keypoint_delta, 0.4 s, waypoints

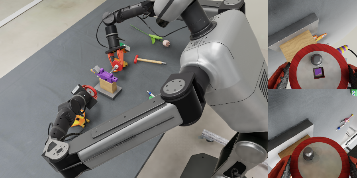R -87 876 965, 20 66 -72, 66 -64 -40, 59. L -197 874 781, 17 51 84, -72 -52 46, 60. Camera 983, 0 74 67, 100 0 0

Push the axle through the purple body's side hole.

R498499497528474485475525518 L500500500529522481471479519
